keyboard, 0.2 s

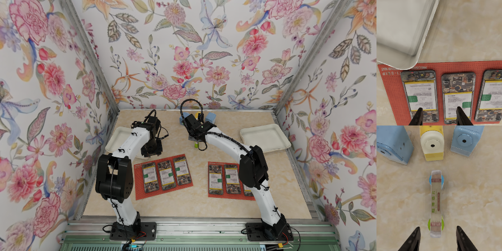R 66 794 570, 7 81 58, 99 0 -13, 37. L -175 809 450, -1 100 6, 97 0 22, 38. Camera 913, 1 78 63, 100 -1 0

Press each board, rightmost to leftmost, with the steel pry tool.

R> a1
